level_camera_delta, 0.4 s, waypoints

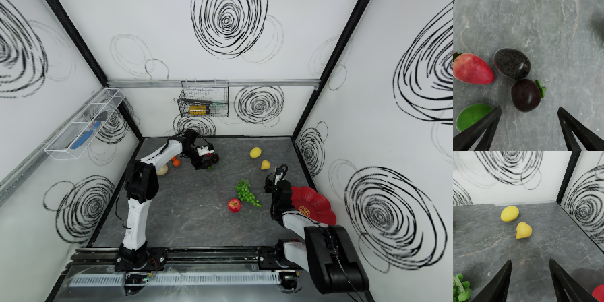R 254 700 403, 10 36 93, 99 -1 -10, 59. L -137 725 524, 43 89 14, 37 -3 -93, 84. Camera 799, 0 77 64, 100 0 0

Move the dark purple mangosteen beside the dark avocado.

R495499435462503471499 L516546511503498499499
